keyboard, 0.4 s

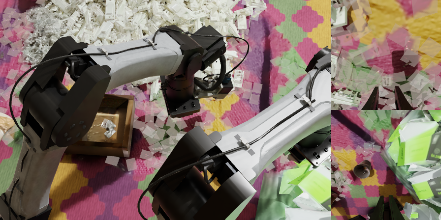R 225 688 279, -2 100 -1, 62 0 -78, 9. L 33 832 444, 3 100 3, 23 3 -97, 25. Camera 870, 0 88 47, 100 0 0

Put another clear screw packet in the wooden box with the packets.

R> x1 L> a4 f10 w1 k1 j1
